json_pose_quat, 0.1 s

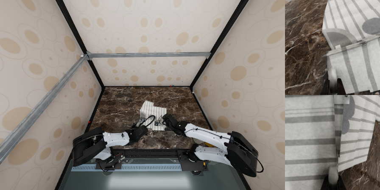R 243 -137 59, 55 12 -82, 83 -5 55, 12. L 236 92 47, 79 -11 -60, -34 -90 -28, 10. Camera -57 63 797, 64 0 -77, -1 -100 0
{"right": {"position": [0.243, -0.137, 0.059], "rotation": [0.158, 0.681, 0.670, 0.250], "gripper": 0.012}, "left": {"position": [0.236, 0.092, 0.047], "rotation": [0.048, -0.866, 0.221, -0.446], "gripper": 0.010}}

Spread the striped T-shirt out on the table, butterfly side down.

{"right": {"position": [0.243, -0.137, 0.063], "rotation": [0.158, 0.680, 0.670, 0.252], "gripper": 0.000}, "left": {"position": [0.235, 0.092, 0.051], "rotation": [0.046, -0.869, 0.218, -0.441], "gripper": 0.000}}
